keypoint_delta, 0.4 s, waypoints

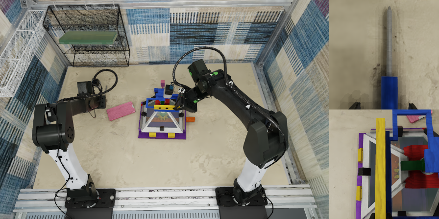R 38 711 431, -61 79 1, 4 2 100, 8. L -354 873 576, 2 79 62, 100 0 -4, 42. Camera 898, -2 86 51, 100 2 0

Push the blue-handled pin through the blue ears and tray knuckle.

R500500500500500508500500492 L505508507506502497497502499
